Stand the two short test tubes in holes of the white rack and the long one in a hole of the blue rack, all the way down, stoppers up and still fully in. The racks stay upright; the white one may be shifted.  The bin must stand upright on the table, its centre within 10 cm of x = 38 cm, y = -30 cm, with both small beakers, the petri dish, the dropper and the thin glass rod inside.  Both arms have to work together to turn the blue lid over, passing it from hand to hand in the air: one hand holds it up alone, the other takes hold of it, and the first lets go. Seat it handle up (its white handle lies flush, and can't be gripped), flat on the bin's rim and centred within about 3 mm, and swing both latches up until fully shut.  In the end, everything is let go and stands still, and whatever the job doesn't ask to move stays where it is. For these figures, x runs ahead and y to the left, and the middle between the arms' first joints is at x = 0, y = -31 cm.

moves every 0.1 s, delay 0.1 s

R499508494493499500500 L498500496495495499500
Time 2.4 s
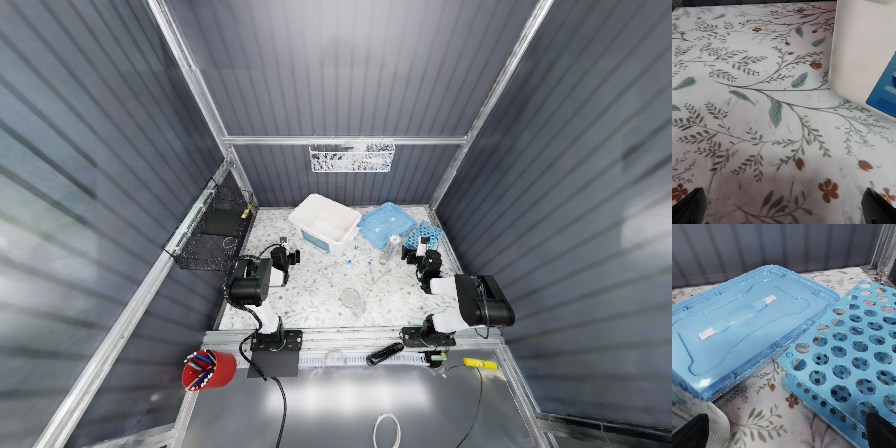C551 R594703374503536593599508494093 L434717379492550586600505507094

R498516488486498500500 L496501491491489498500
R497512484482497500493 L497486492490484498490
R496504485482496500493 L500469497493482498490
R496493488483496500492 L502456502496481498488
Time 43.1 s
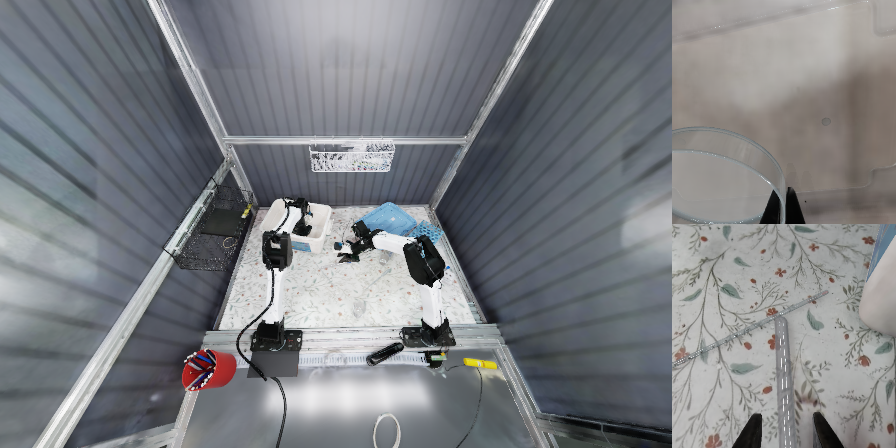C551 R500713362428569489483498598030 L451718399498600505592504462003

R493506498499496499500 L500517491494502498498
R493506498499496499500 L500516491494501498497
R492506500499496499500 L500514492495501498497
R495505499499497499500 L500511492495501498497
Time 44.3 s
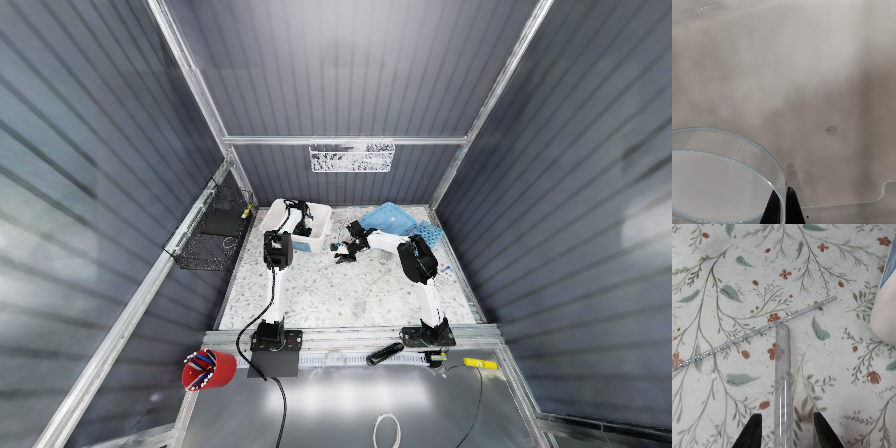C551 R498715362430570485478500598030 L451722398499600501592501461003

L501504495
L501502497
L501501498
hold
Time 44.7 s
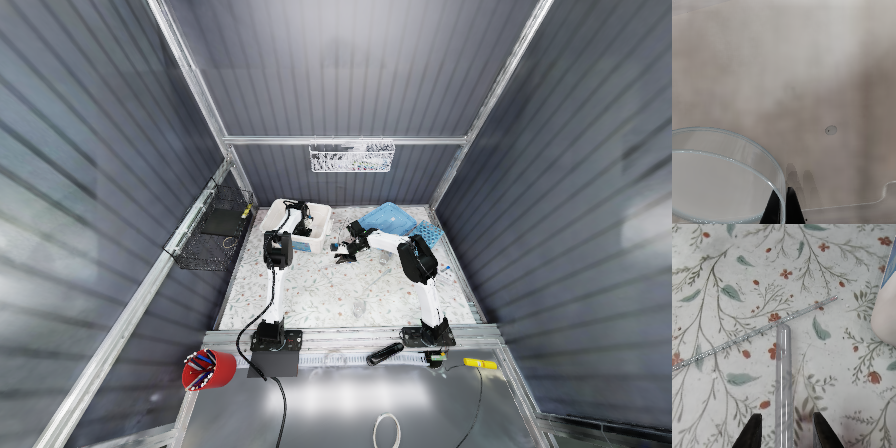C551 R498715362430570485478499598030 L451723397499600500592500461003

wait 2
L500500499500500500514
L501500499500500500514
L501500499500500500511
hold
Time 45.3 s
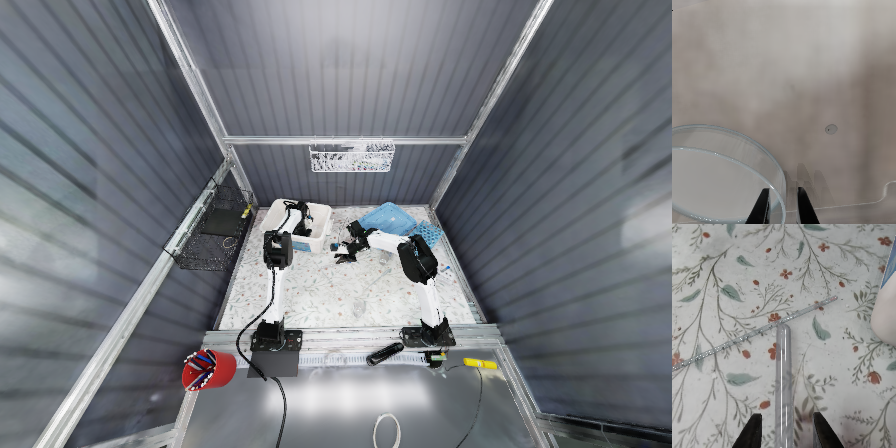C551 R498715362430570485478499598030 L451724397499600499592500461016

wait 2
R497508500
R495514500500500502500 L500498501
R495514500 L500498502
R496515499 L500492501
R498514498 L500487501
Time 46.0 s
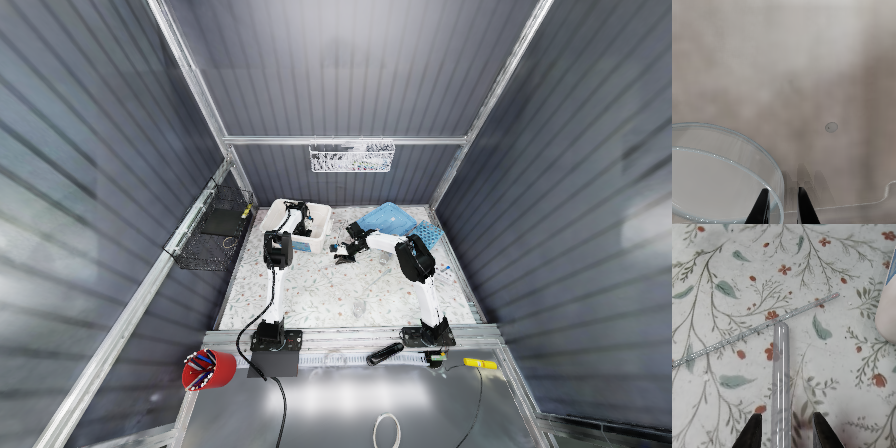C551 R496718363429569485478499597030 L451724396499600498592500461016

R500516496 L500484501
R501517495 L500482501501500500500
R502516494 L500480503
R501514495 L500478505
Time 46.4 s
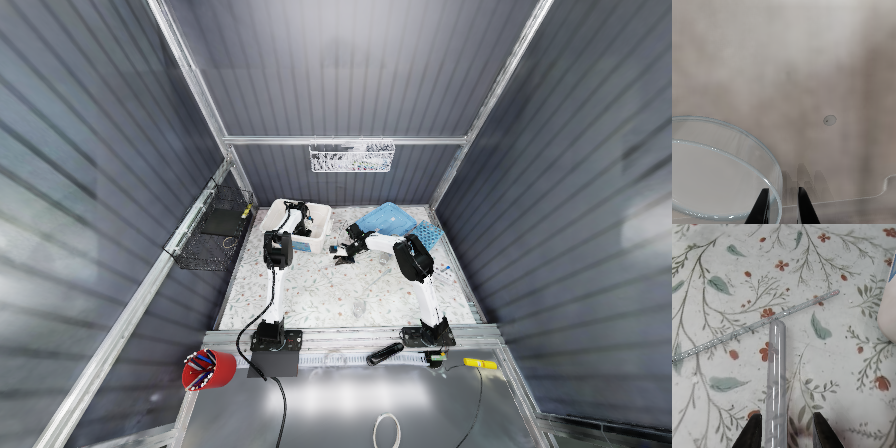C551 R496721363429569485478498597030 L451723395499600497592500461016

R502514494 L500480505
R502514495498500499500 L500481503
R502513494 L500486503
R502510495 L500491501
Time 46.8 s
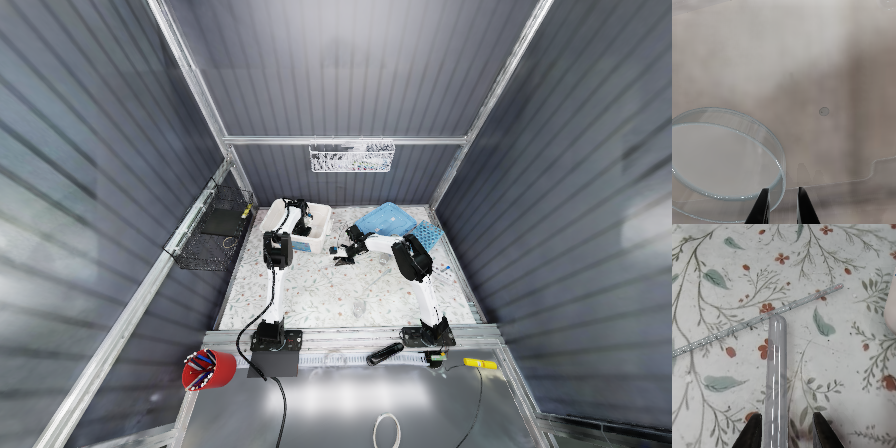C551 R496724363429569485478498597030 L451718397499600499592500461016

R501506495 L500494501
R501504496 L500495501
R501504496 L500495502
R501504496 L500495503
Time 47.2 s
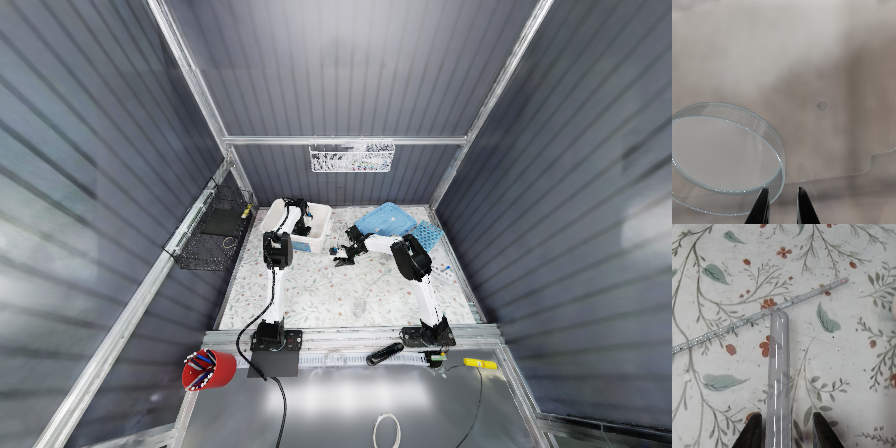C551 R496725363429569485478499597030 L451718396499600498592500461016

R501504496 L500496503
R501503496 L500498502
R501502498
L500502499
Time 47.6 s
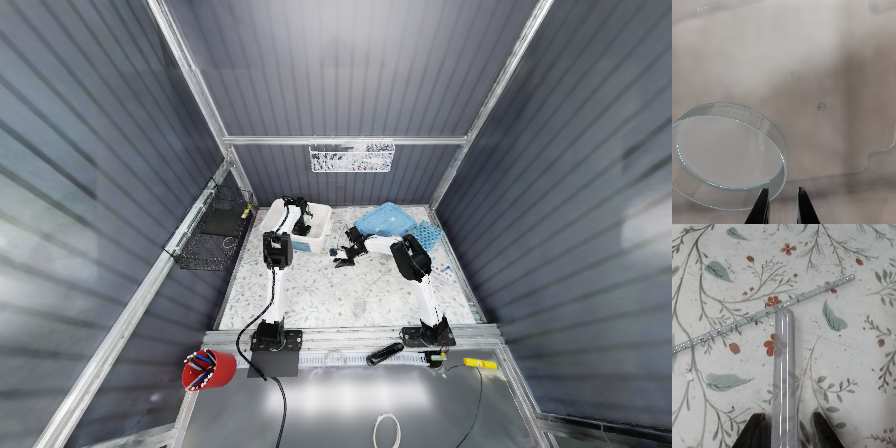C551 R496726362430569484477499597030 L451716397499600499592500461016

hold
hold
hold
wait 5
R501500500500501500479 L503489496501496499500
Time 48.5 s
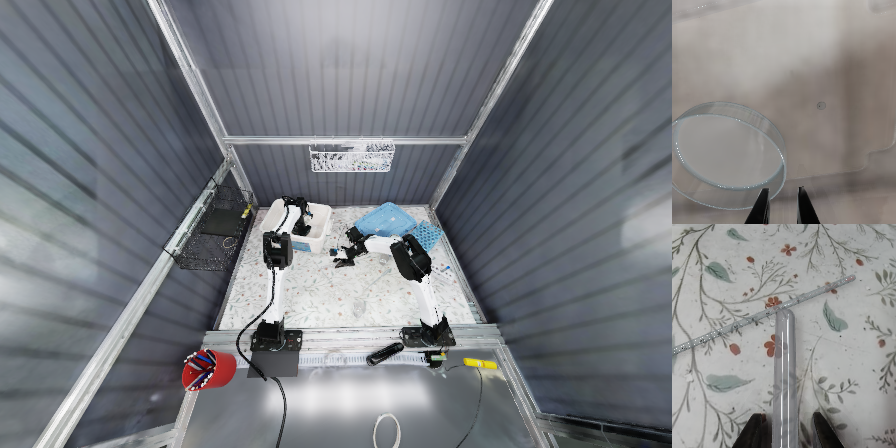C551 R496726362429569484478500597030 L451716397499600499592500461016

R501500500500501500479 L506477493501491498500
R501500501501501499489 L509463491503488498500
R501500502501500499495 L511448492505486497500
R501500502501500499495 L513436494509486497500
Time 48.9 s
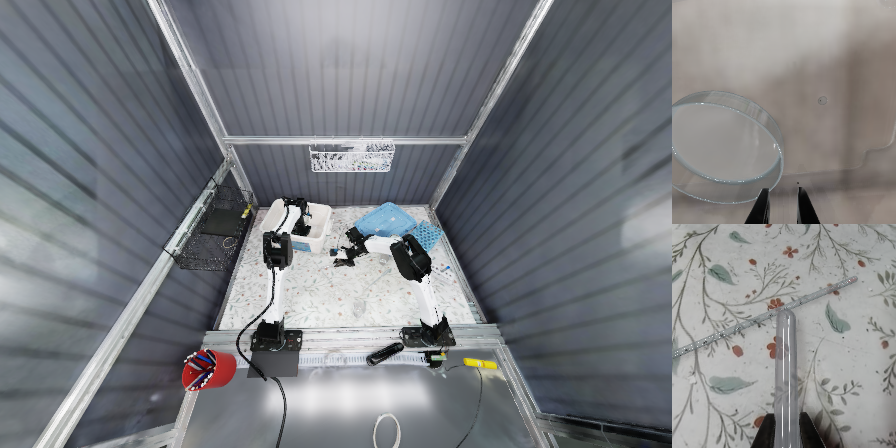C551 R496726361429568483478500597014 L451715395500600497595499469016

R501500502501500499495 L515428494511487497500
R501500502501500499505 L515427492512487497500
R501500502 L514430490512487497500
R501499502 L510446492509489498500
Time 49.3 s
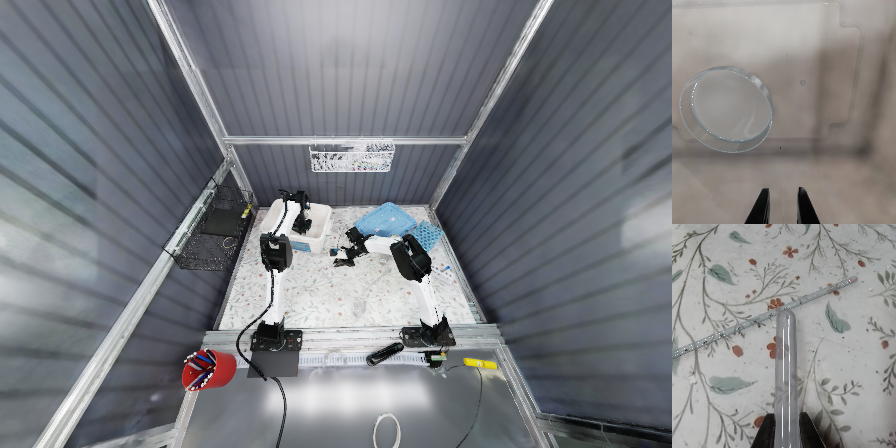C551 R496726361429568483478500597014 L455699393501600506598500481016

R502494501 L511449489509489498500
R502489501501500498500 L511448486509488498500
R503484500 L513443481510486498500
R502483501501501498500 L510450484509489498500
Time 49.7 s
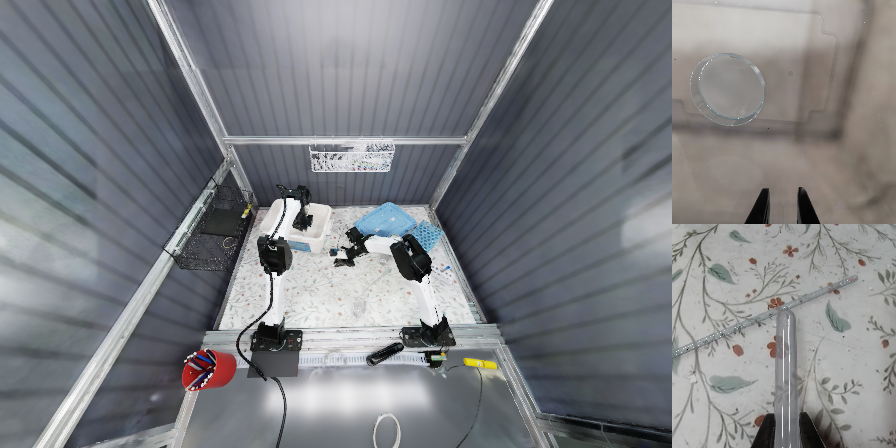C551 R497725361430569483478501598014 L459688390502599511600499491016

R508478500501501493500 L510454479509487498500
R513473500502500488500 L510458475509485498500
R517468500502500485500 L512458470509483498500
R521461505505500484500 L516463468510482497500
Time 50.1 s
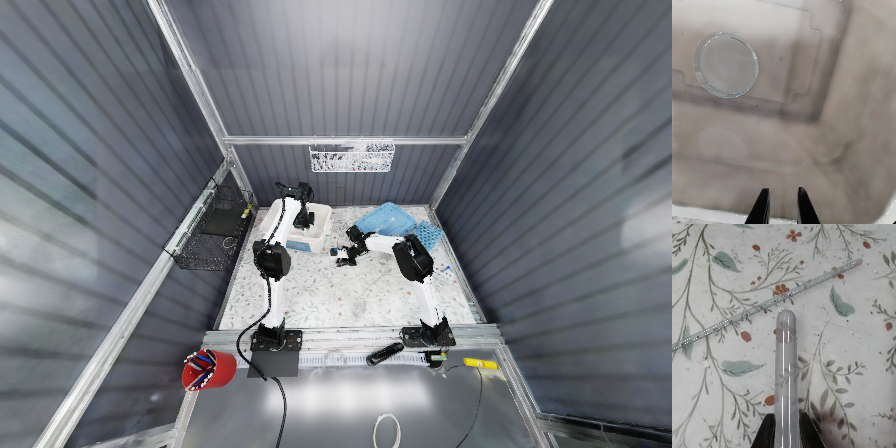C551 R501723361438577484480504598014 L463679382502599514600497503016

R526458509506500484500 L516472467509481497500
R530456513507499484500 L515483464507480497500
R523466509505499489500 L509487479507484498500
R527469511505500489500 L509496482506485498500
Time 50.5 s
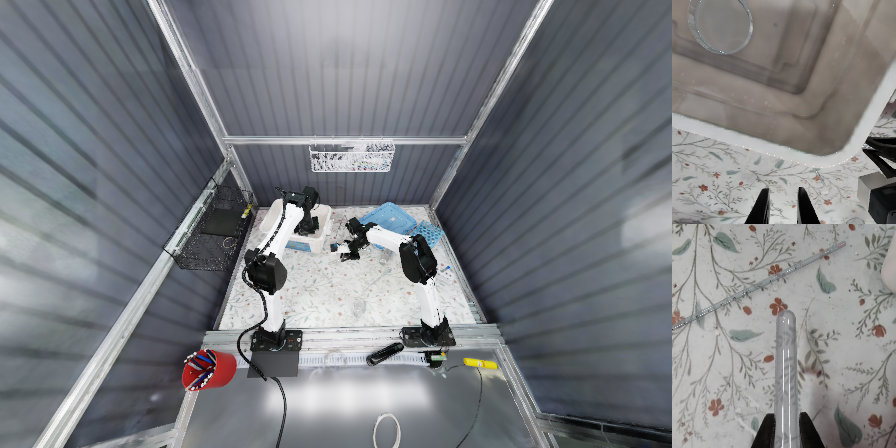C551 R506713364450586489479501598014 L469675370502599516598495518016

R532471515505501489500 L509504481506485497500
R536465523507501489500 L512511473504485497500
R528468520506500493500 L511503480505488497500
R529472517505500492500 L512503485506488497500
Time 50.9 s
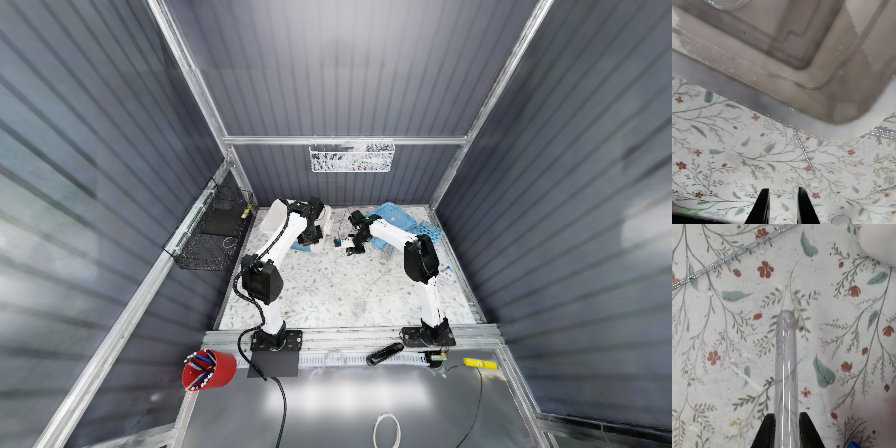C551 R515706370460591494481498598014 L472681360501599513595496529016

R532476515505500491500 L511509485505487496500
R535475518506500490500 L512518477503486497500
R530479516505501492500 L511512482504489497500
R532480517505501491500 L512513485504488496500
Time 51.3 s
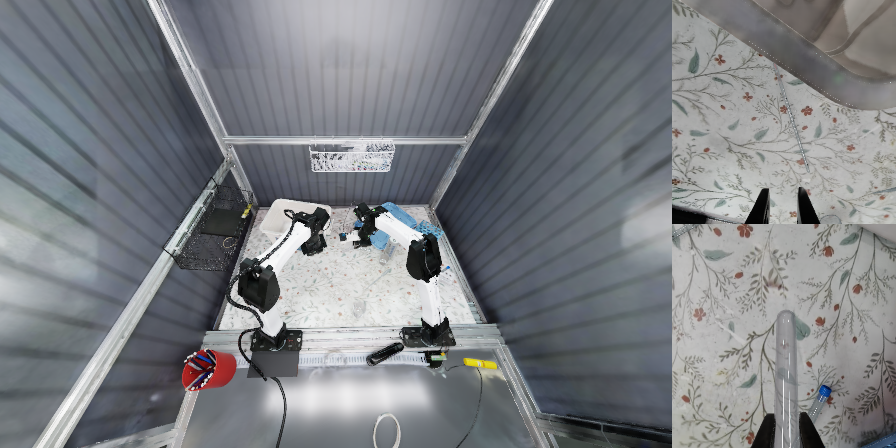C551 R524701376468595500482494598014 L476688353500599510592496539016

R534481516504501491500 L512516487504487496500
R538479519505501490500 L513522482502487496500
R532486516503501491500 L512516486502489496500
R534490515503501490500 L513518490502489495500
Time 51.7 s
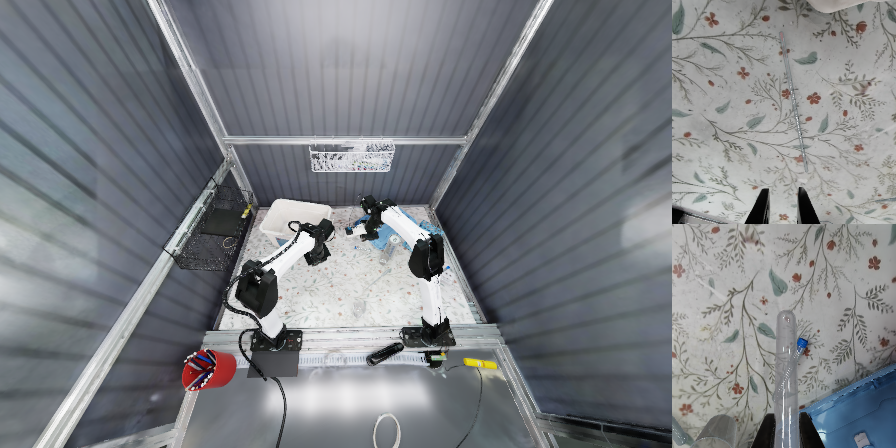C551 R533694382476597507484489598014 L479697346499600507587497549016

R535492515502501489500 L514521493501489495500
R540491517503501488500 L516529490499489495500
R533492515502501491500 L514521493499491496500
R535492512502501490500 L513522498498492497500
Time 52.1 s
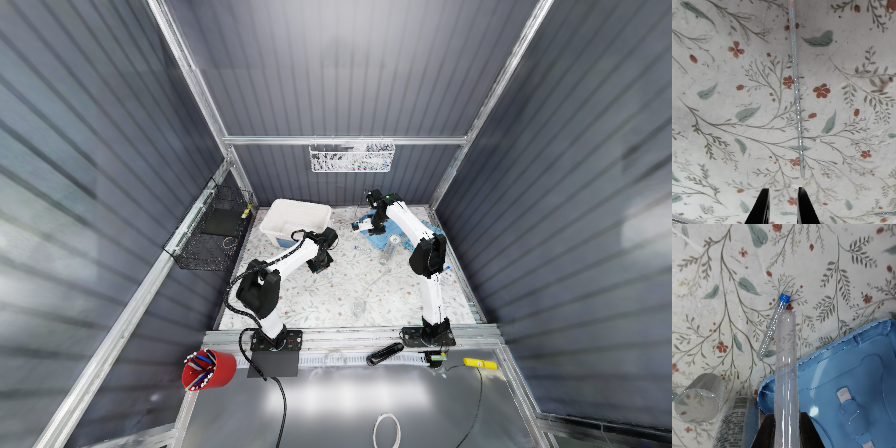C551 R543690387486598512484486598014 L482705343501600506582496557016

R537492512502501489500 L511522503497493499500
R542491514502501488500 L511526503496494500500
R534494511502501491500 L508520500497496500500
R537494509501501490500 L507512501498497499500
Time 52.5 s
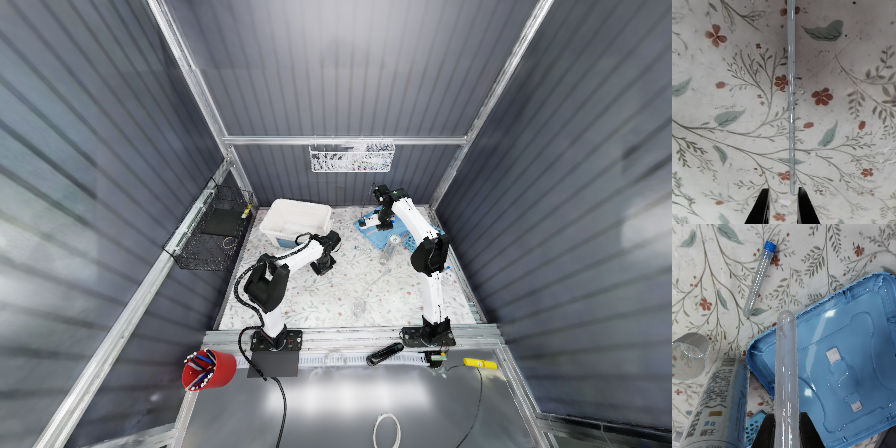C551 R554687392496599516485483597014 L484713344501600502579498562016

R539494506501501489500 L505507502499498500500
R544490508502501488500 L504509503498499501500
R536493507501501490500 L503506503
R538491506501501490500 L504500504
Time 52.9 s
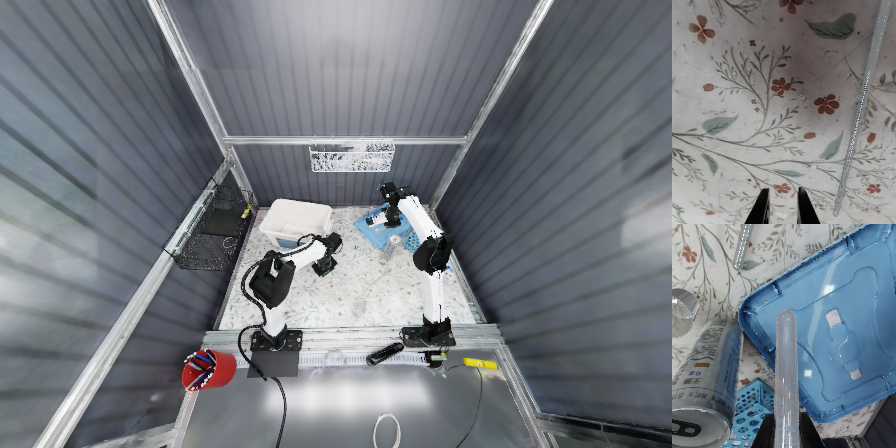C551 R565685394506598518485483597014 L485717345499600499578501563016

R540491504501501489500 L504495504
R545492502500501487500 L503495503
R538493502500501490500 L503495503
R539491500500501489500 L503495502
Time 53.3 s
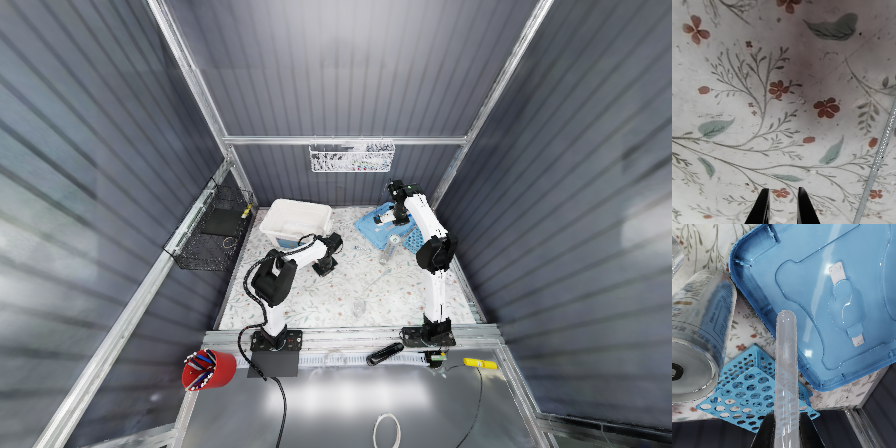C551 R576683395516597518486484598014 L485717345499600499578501563016

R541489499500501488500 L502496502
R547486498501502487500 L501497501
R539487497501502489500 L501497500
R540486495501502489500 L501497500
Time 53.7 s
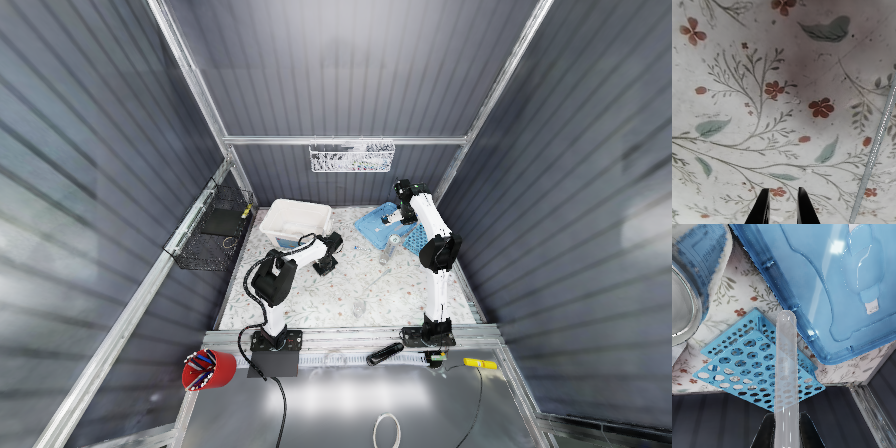C551 R588682395526595517486486598014 L486717346500600500578500563016

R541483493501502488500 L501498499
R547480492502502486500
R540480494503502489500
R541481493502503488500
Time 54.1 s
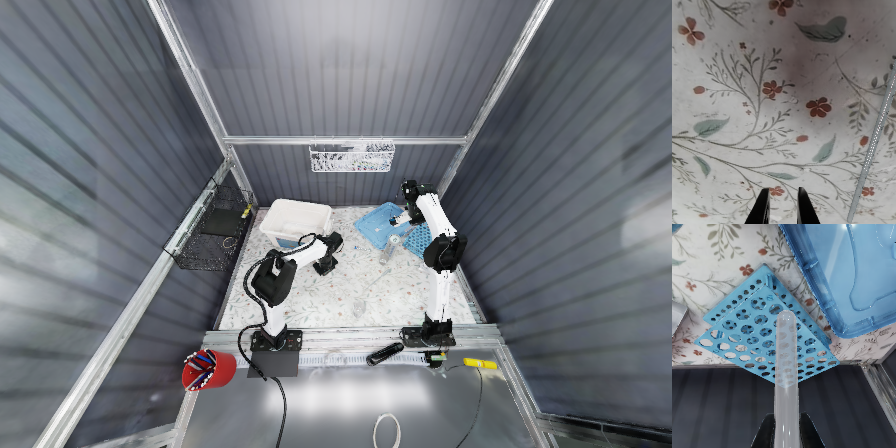C551 R599681393536592514488490599014 L486716346500600500578500563016

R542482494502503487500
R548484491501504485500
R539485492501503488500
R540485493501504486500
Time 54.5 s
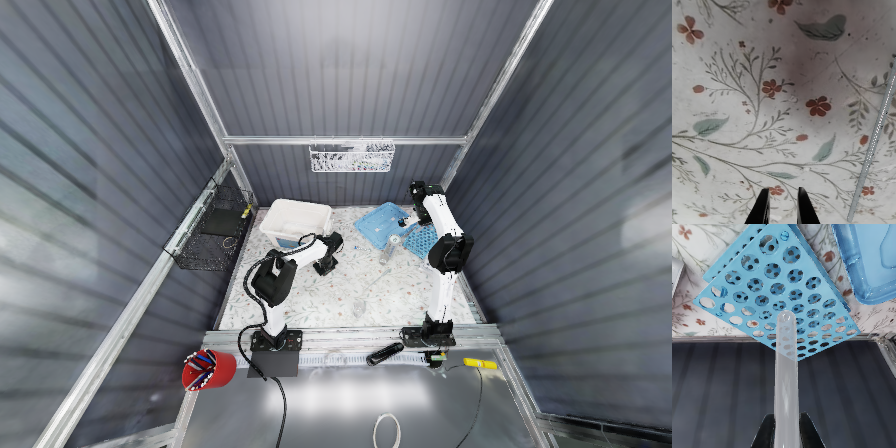C551 R611680391546588511491493599014 L486716346500600500578500563016

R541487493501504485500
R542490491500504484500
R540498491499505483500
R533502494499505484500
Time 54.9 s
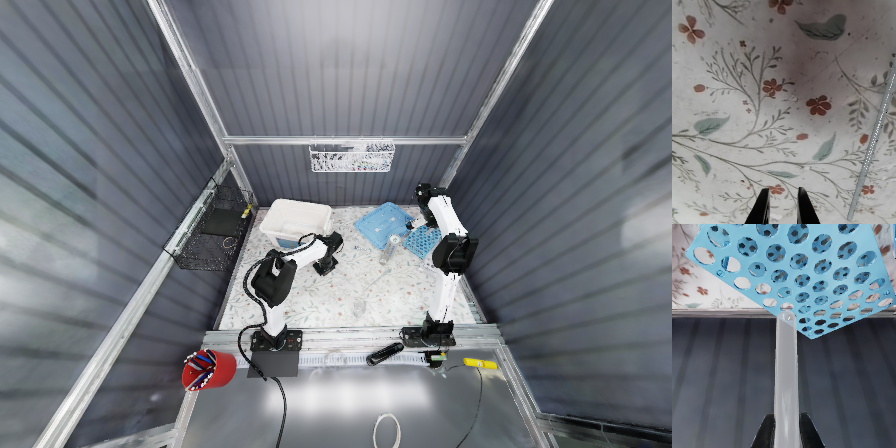C551 R621682388557582506494497600014 L486716346500600500578500563016

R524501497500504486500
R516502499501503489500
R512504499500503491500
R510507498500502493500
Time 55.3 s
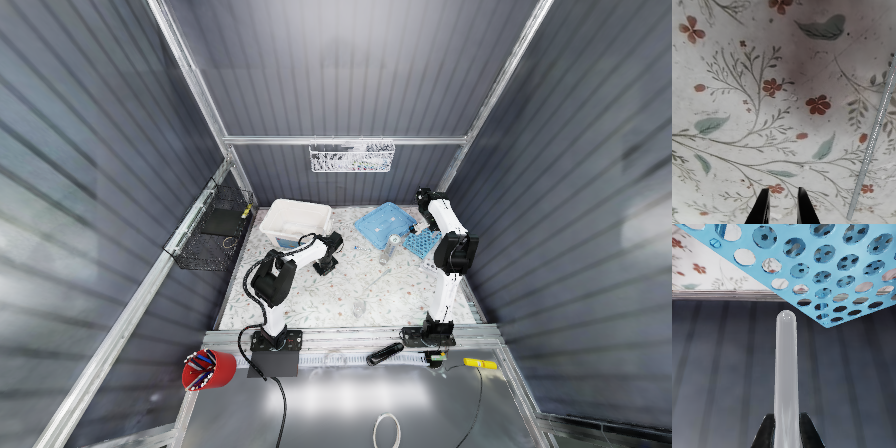C551 R625685387564577503496500600014 L486716346500600500578500563016

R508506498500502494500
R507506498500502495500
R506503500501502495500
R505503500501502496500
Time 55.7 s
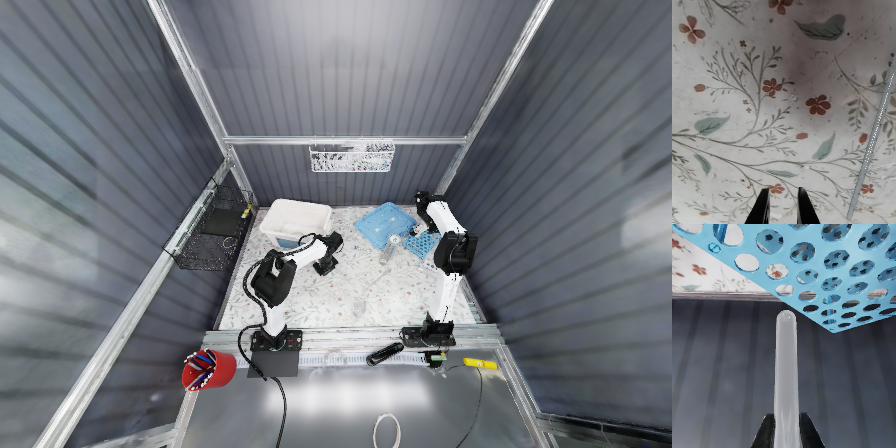C551 R626688387566575502497500600014 L486716346500600500578500563016

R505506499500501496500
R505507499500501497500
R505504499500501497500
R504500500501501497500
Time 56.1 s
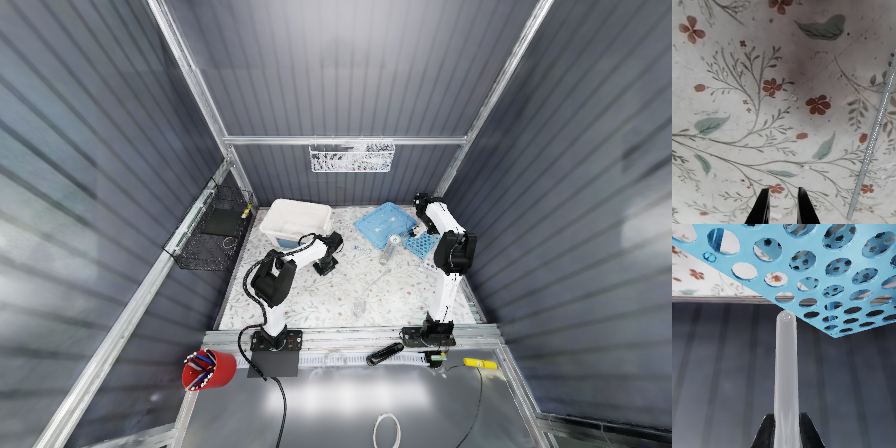C551 R626690387566575502497500600014 L486716346500600500578500563016

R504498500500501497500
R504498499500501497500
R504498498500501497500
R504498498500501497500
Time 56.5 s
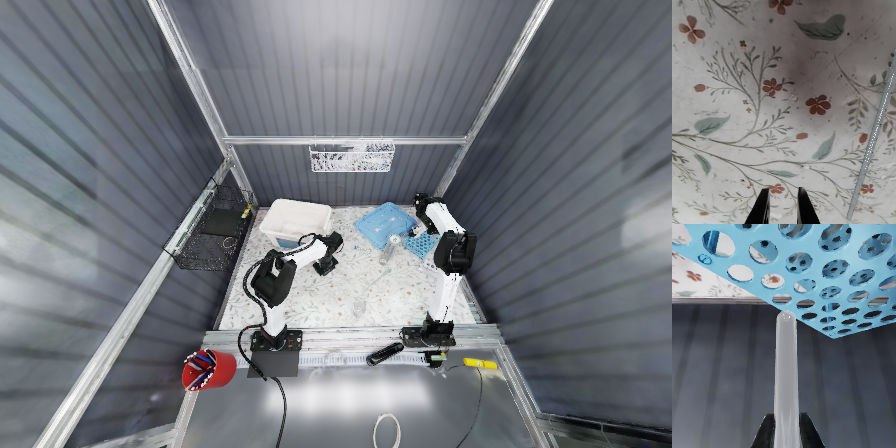C551 R626690387567575502497500600014 L486716346500600500578500563016

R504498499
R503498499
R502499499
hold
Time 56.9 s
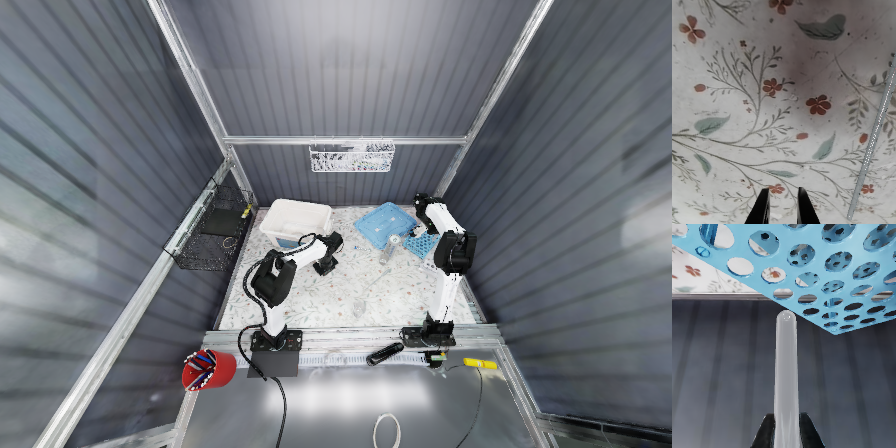C551 R627690387568573502498500600014 L486716345500600500578500563016

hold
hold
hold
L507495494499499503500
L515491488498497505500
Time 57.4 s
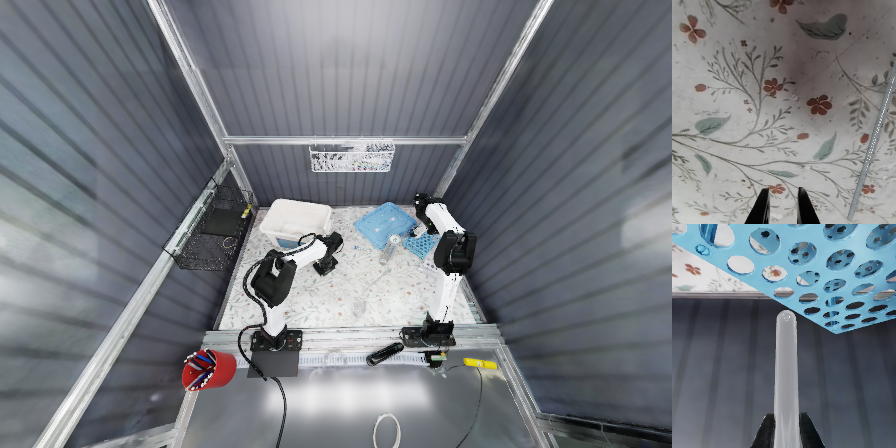C551 R627690387568573501498500600014 L486716345500600500578500563016

L528488495498498506500
L534488507499498505500
L531494514499497505500
R501501500 L518504516498498505500
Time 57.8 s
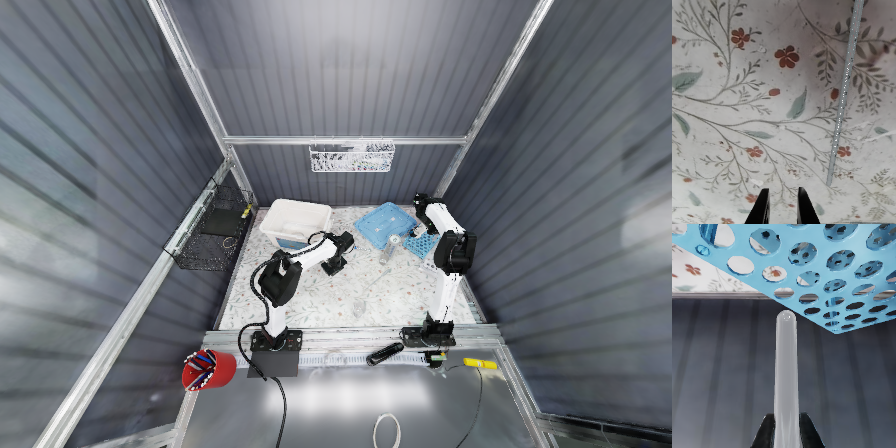C551 R627690387568573502498500600014 L498711345499600499578501562016

R501503499 L508508516499498504500
R502503499 L504510517500499502500
R502502499 L503510518
R502500501 L504509518501500500500
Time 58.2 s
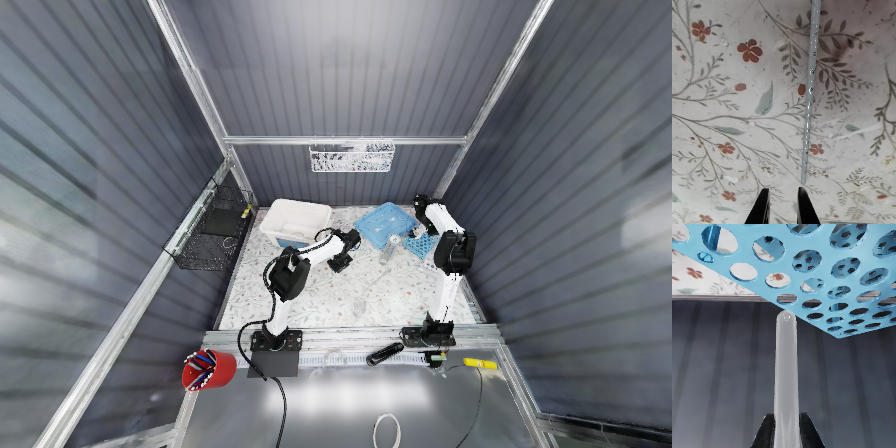C551 R627692386568573501498501600014 L502712347498600498578503563016

L503508516
R501499500 L499508515
R501501499 L498508517501501499500
R502502499 L498509519
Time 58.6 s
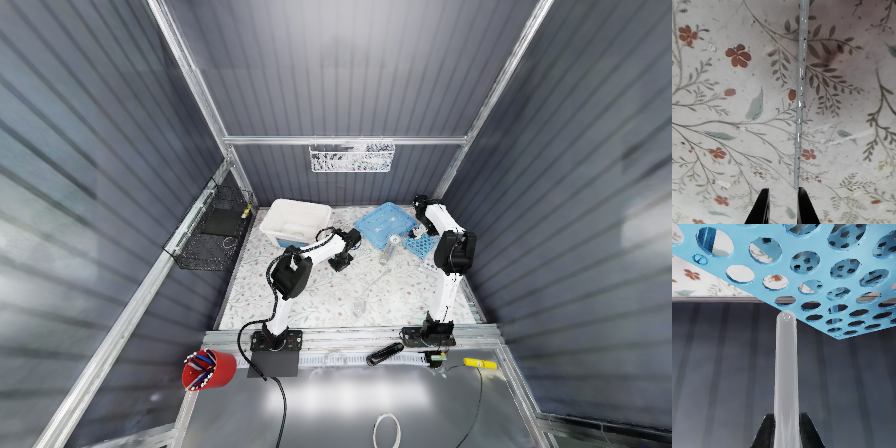C551 R627693386568573501498501600014 L502713349498600498578502563016

R502500500 L499510519501501498500
R502498501 L500509517
R501497501 L501508514
R501497500 L502506512
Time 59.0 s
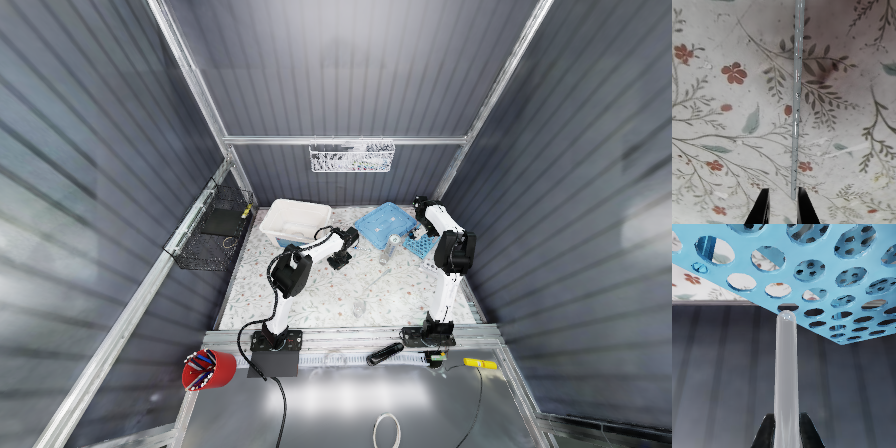C551 R628694386568573501499500600014 L501714351499600499578502563016

R500496500 L502506511
R500496500 L502506510
R500495500 L502506510
R500495500 L501505508
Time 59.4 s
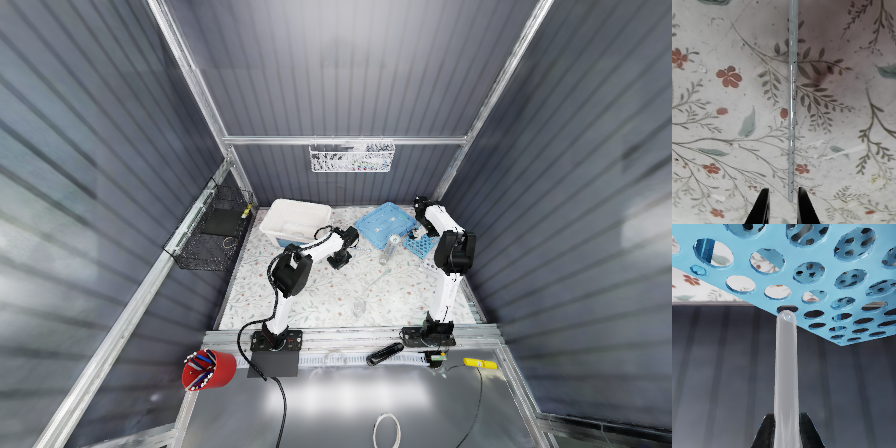C551 R628694386568573501499500600014 L502715353500600499578501562016

R500495500 L501502505
R500496500 L501500503
hold
hold
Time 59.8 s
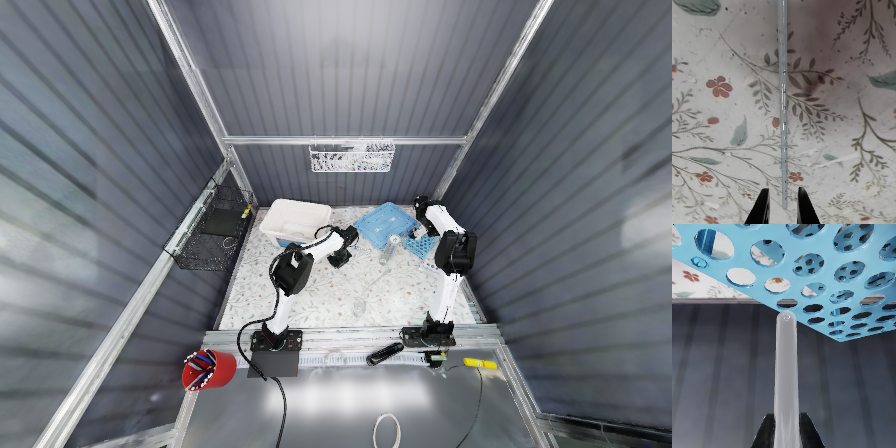C551 R628693386568573502498500600014 L502715354500600499579500562016

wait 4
R500502500
R500504500
R500505500
R500507500
R500508500
R500509500
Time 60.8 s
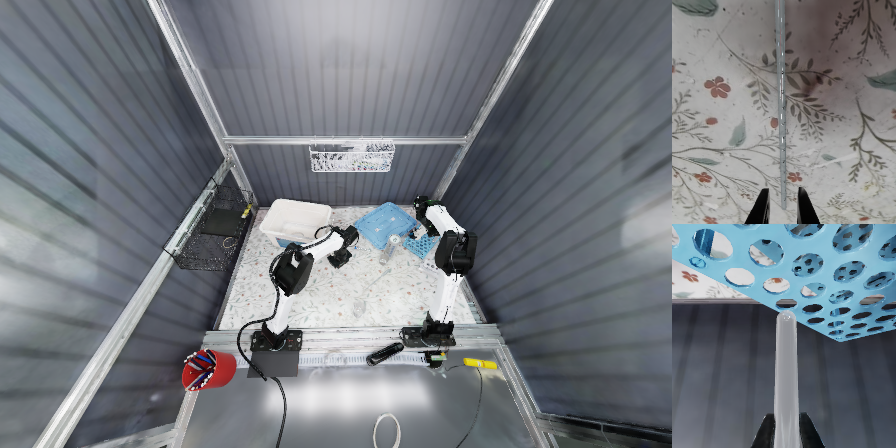C551 R628694386568573502498500600014 L502716354500600499579500562016

R500508500
R500509500
R500511500
R500512501
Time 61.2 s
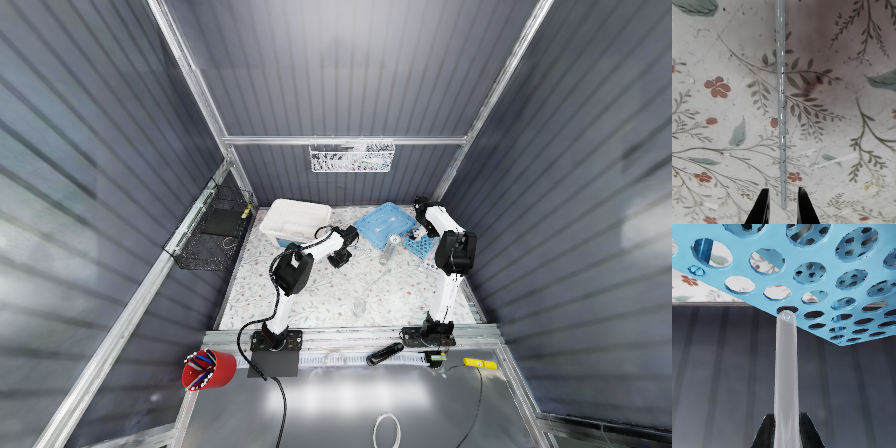C551 R628695386568573502498500600014 L502716354500600499579500562016

R499515501 L500509501501500500500
R499517500 L500515503
R499516500 L500517503501500499500
R499516500 L498520500
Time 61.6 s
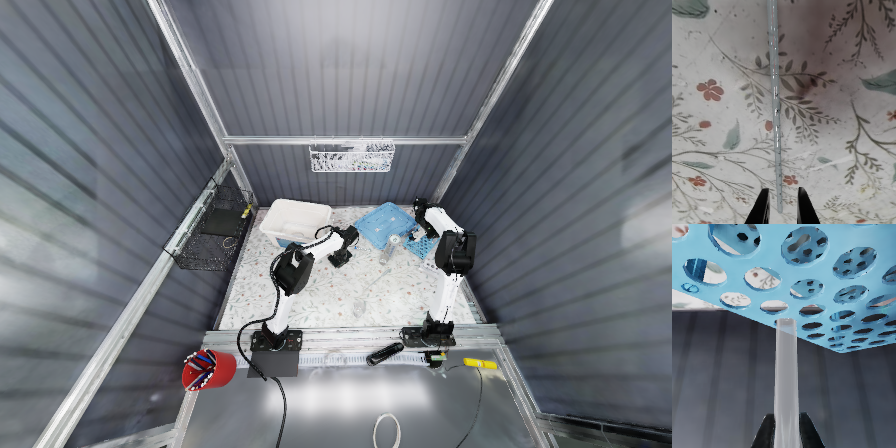C551 R628698386569573502498499600014 L503718355501600500578499562016

R500515500 L497518499
R499516500 L498517498
R499515501 L499516498
R500513501 L499512498
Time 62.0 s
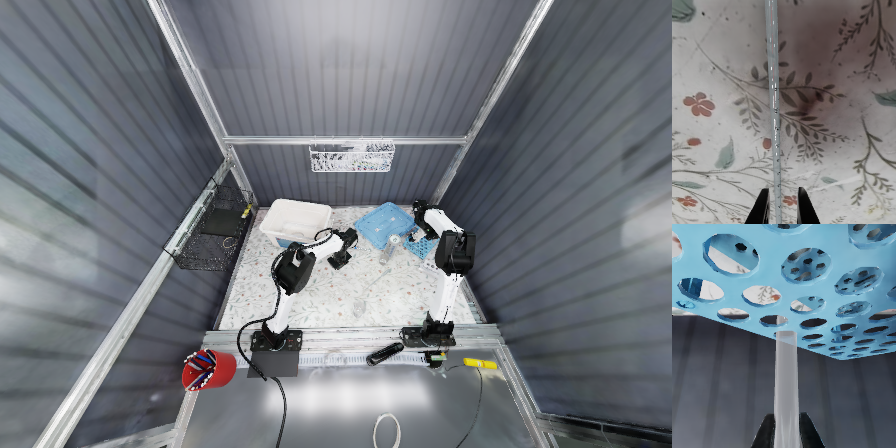C551 R628699386569573502498498600014 L502722355501600501578499562016

R500515500 L498511497499500501500
R500517500 L498512497
R499519500 L497513496
R499517501 L497513495
